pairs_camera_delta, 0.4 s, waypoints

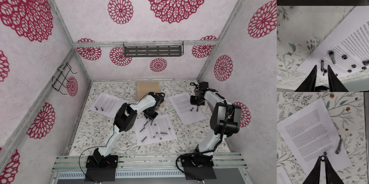R 452 94 948, 4 36 93, 98 16 -11, 12. L 82 216 913, -9 73 68, 76 49 -43, 27. Camera 880, -1 -63 -77

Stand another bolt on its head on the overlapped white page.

R: position x=-2 y=-2 z=+0 rotation rx=+0.4 ry=-0.2 rz=+0.0 grip=-12 | L: position x=-9 y=+7 z=-8 rotation rx=-2.2 ry=-2.1 rz=+1.7 grip=+1
